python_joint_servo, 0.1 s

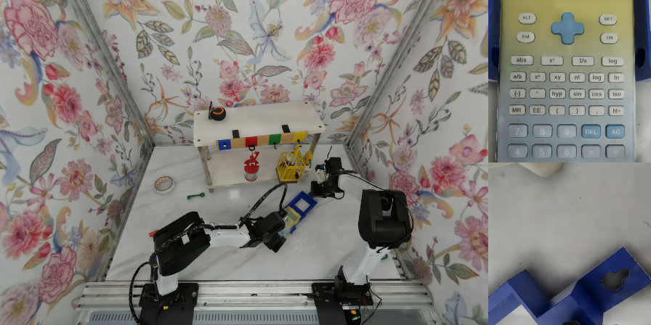R joints -2 106 67 -34 -12 1, 393 -283 38, 30 20 -93, 1 -98 -21, 0. L joints -64 109 60 -9 -6 -15, 216 -80 20, 34 -42 -84, -74 -68 4, 92. Camera -110 31 878, 64 1 -77, 0 -100 -1
right.servo_j([-0.039, 1.845, 1.173, -0.593, -0.207, 0.019])
right.gripper.move(0.000)
left.servo_j([-1.113, 1.904, 1.050, -0.153, -0.109, -0.268])
left.gripper.move(0.092)

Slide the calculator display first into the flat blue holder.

right.servo_j([-0.034, 1.885, 1.165, -0.619, -0.206, 0.024])
left.servo_j([-1.129, 1.858, 0.996, -0.172, -0.122, -0.279])
left.gripper.move(0.093)
